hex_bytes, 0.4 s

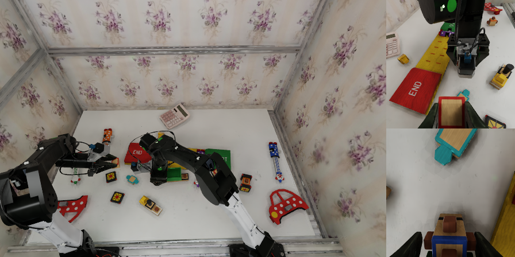R -152 843 427, -22 97 -5, -7 3 100, 65. L -316 730 436, 86 47 22, 21 8 -98, 31. Camera 878, 1 76 65, 100 -1 0

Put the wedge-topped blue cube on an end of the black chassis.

6837D66047D179B9356898548409077BB82E7F4FFF
